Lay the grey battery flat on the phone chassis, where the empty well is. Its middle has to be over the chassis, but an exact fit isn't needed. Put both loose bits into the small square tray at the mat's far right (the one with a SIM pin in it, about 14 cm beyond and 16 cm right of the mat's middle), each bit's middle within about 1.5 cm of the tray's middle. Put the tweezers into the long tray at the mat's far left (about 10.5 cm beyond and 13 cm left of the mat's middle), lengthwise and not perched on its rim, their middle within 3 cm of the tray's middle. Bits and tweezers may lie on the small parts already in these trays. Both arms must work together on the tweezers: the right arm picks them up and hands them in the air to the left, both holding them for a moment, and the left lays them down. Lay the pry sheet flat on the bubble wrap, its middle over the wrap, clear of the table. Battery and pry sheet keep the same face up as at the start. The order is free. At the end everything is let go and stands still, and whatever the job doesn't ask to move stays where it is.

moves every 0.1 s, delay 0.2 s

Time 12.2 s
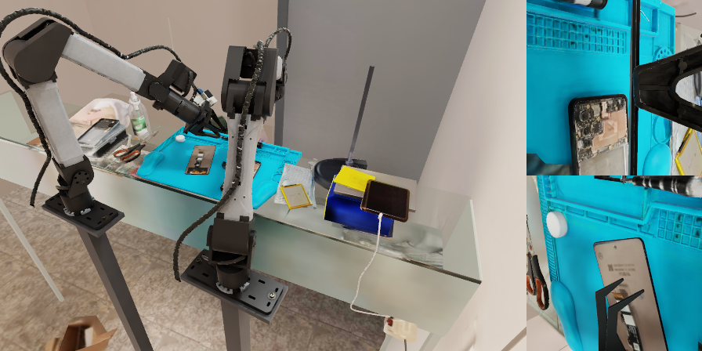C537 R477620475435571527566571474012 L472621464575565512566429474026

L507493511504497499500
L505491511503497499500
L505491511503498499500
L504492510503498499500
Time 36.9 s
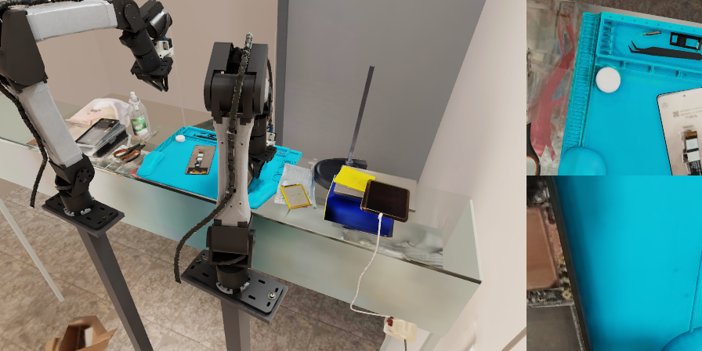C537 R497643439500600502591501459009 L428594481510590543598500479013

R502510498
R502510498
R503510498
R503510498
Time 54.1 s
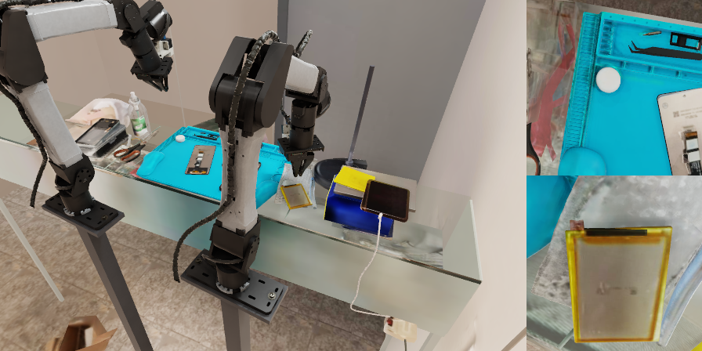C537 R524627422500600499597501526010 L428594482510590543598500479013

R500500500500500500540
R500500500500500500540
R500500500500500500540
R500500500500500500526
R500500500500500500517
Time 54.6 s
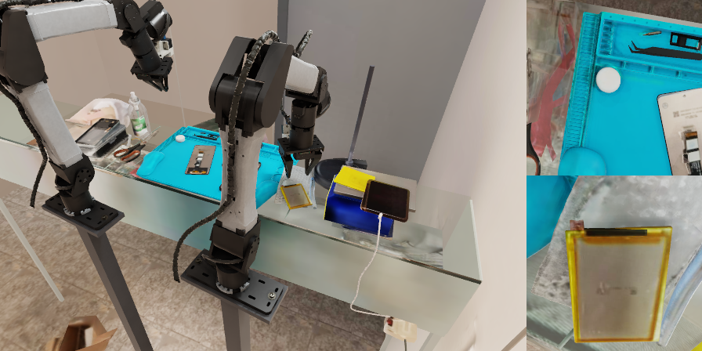C537 R524627422500600499597501526058 L428594482510590543598500479013

R500500500500500500505
hold
hold
hold
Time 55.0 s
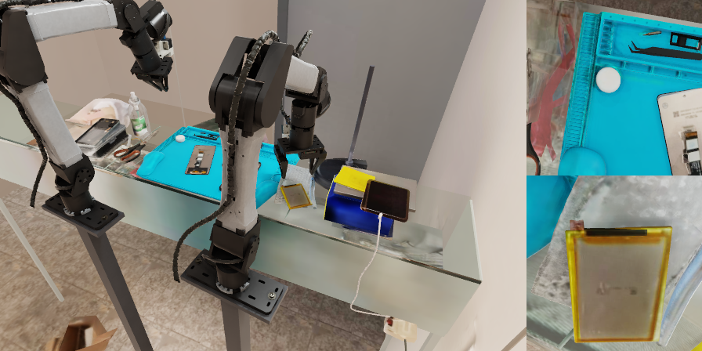C537 R524627422500600499597501526075 L428594482510590543598500479013

R504510511504500498500
R508519522508500496500
R505532520506500497500
R498543511501500499500
R495545502497501502500
R494540498496501502500
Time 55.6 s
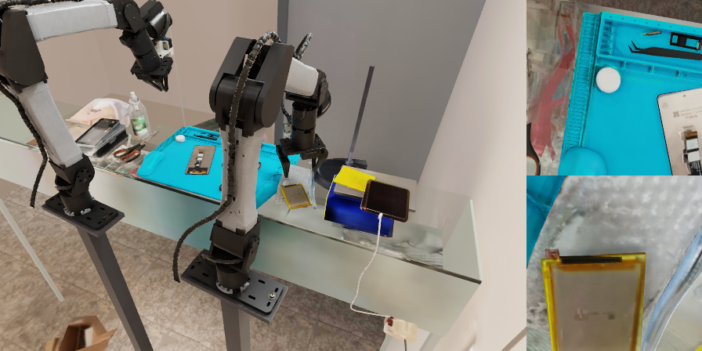C537 R526632426503600505597496526075 L428594482510590543598500479013

R495531498497500501500
R495525498
R494522497497500501500
R494520496497500502500
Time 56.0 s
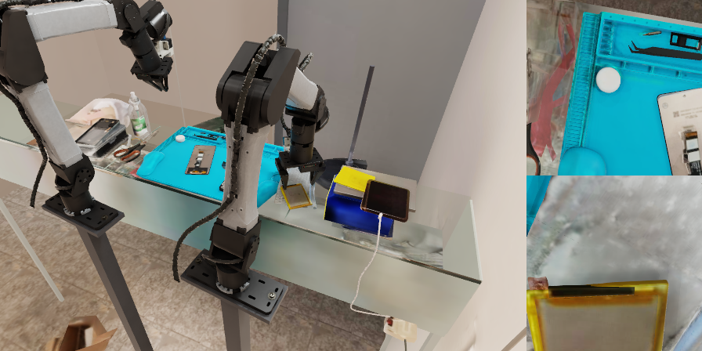C537 R526640425501600503597498525075 L428594482510590543598500479013

R494517496496500502500
R494515496497500501500
R494514496497500501500
R494513496497500501500
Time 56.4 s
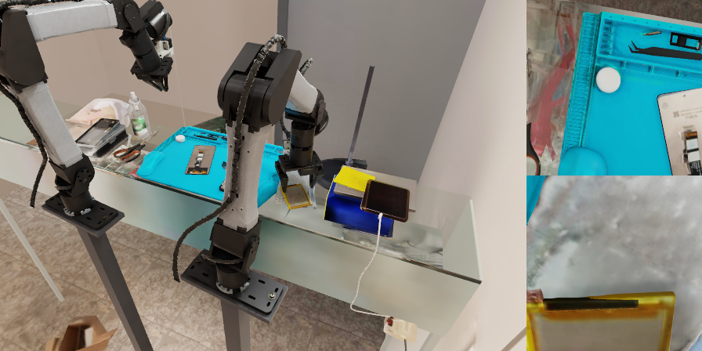C537 R526641425501600502597498525075 L428594482510590543598500479013

R494512496497499501500
R495511496497499501500
R497507497
R499503498
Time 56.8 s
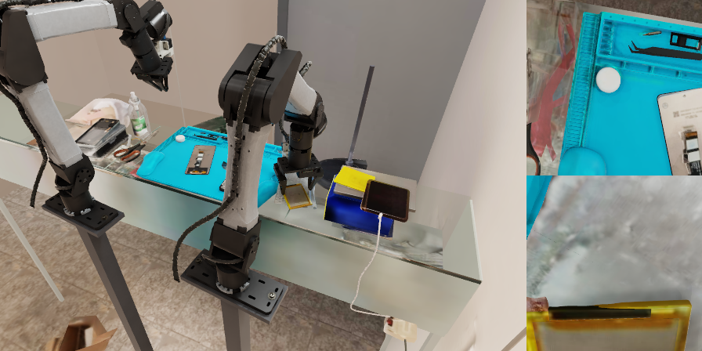C537 R524644424500600500597500525075 L428594482510590543598500479013

hold
hold
hold
hold
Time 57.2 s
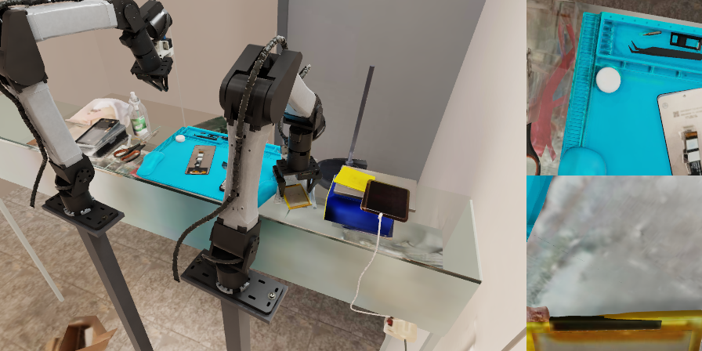C537 R524645424500600500597500525075 L428594482510590543598500479013

R500500500500500500494
R500500500500500500494
R500500500500500500488
R500500500500500500488
R500500499500500500488
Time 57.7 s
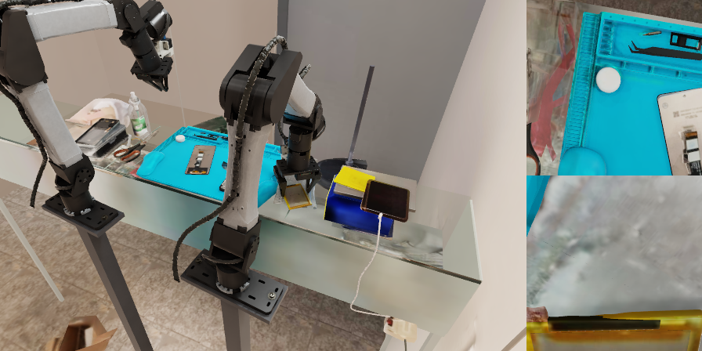C537 R524645424500600500597500525066 L428594482510590543598500479013

R501500500500500500488
R500500500500500500494
R501500500500500500494
R501493500500500500494
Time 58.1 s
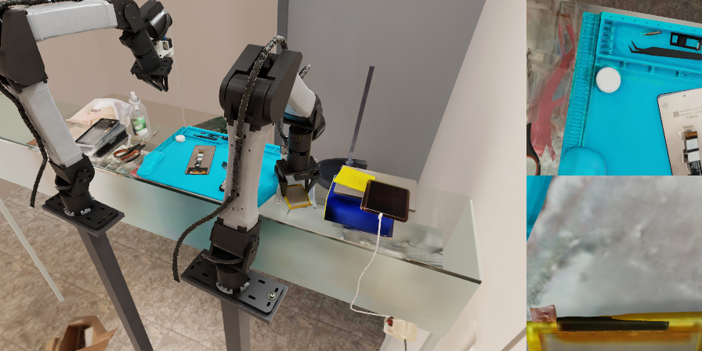C537 R524645424500600500597500525064 L428594482510590543598500479013

R500487500500500500504
R497476501
R495465502
R493464507
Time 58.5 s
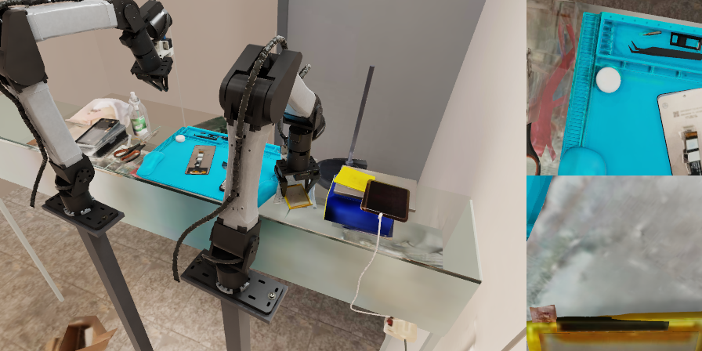C537 R523643423499600498597502525064 L428594482510590543598500479013

R491466508503501499500
R493475505
R496482502
R500485503
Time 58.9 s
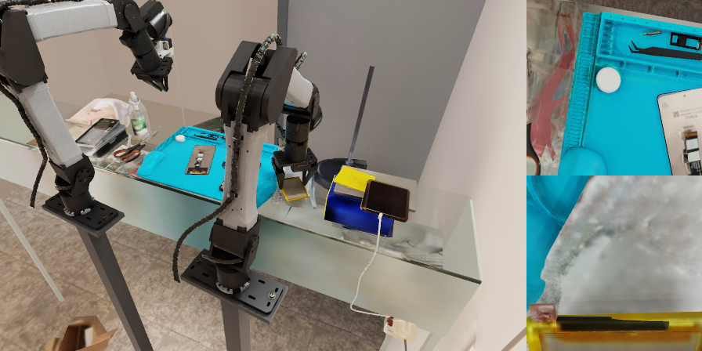C537 R521638425499600498597501526064 L428594482510590543598500479013

R501485505503501499500
R502485506504500498500
R502485506504500498500
R502487505504500498500
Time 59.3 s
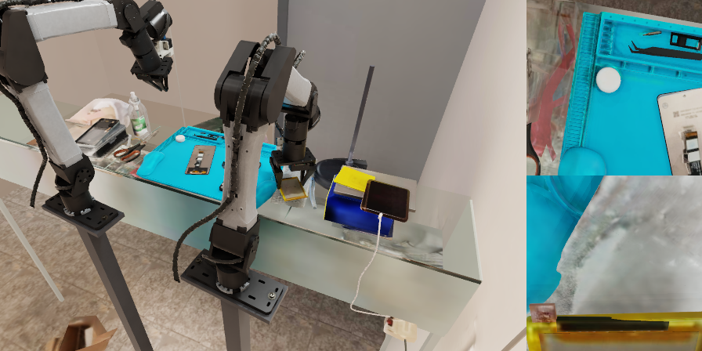C537 R520638424499600496597502525065 L428594482510590543598500479013

R501491504
R500496502
hold
hold
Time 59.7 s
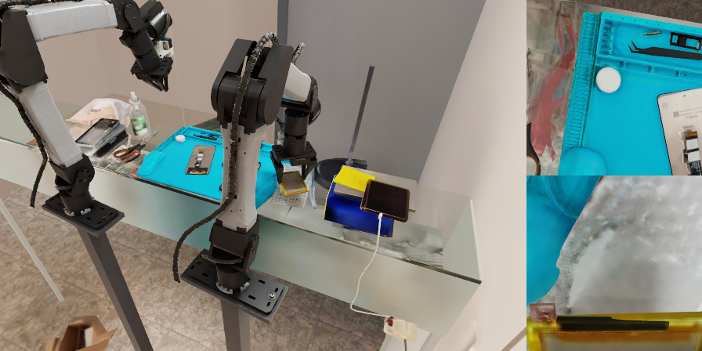C537 R521634426500600500597500525065 L428594482510590543598500479013

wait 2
R491501503499501500500
R481502507499503501500
R462501516498511501500
R448500523498519501500
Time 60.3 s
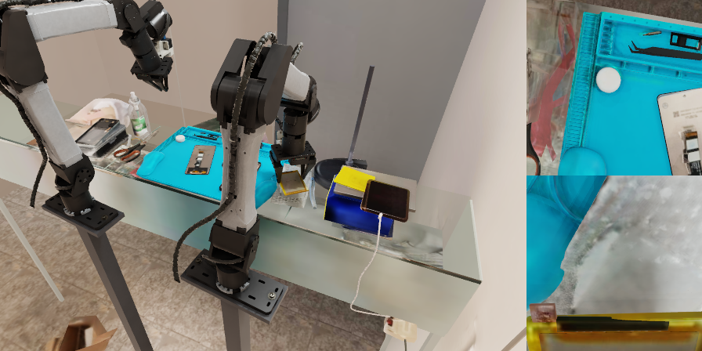C537 R518634426500600500597500525065 L428594482510590543598500479013

R440500529499529501500
R439504531499537501500
R449510530500541502500
R457513530501541502500
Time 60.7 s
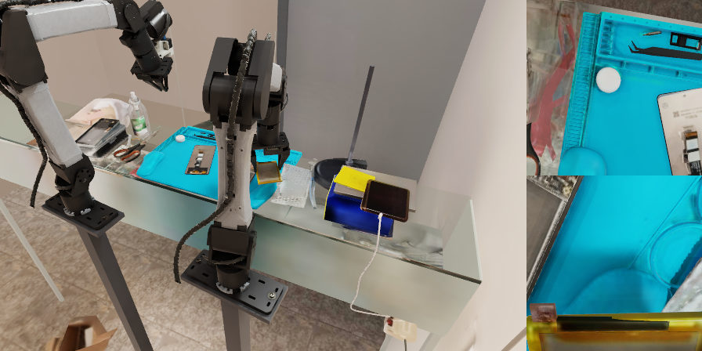C537 R497631437501600502600499505065 L428594482510590543598500479013

R470519522501535502500
R479524517501529501500
R490527508499520501500
R496529503498512501500
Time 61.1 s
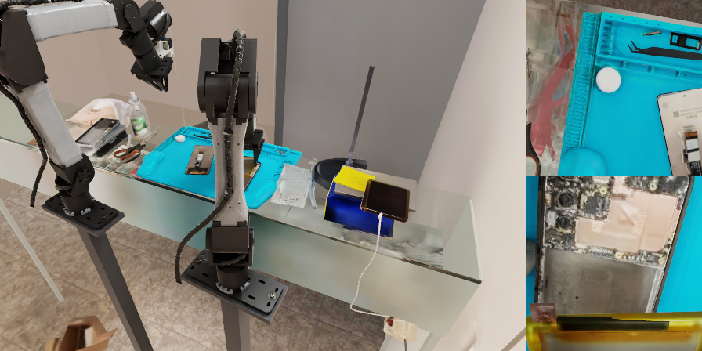C537 R487634443500600503597500478065 L428594482510590543598500479013

R500527498497507501500
R501526493496504500500
R501522493496502500500
R501518495497501500500
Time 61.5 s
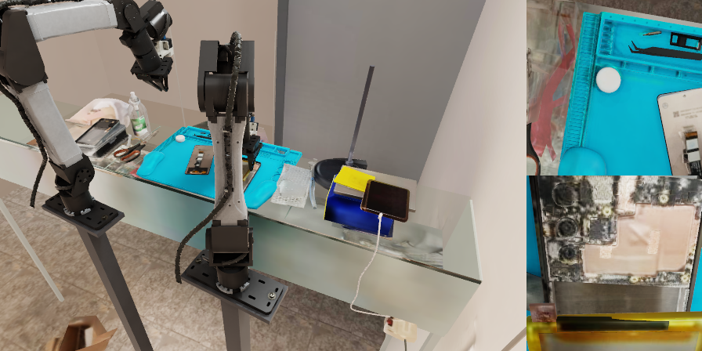C537 R485639443500600502595500468065 L428594482510590543598500479013

R501516497
R501515497
R501515496497500500500
R501515495497500501500
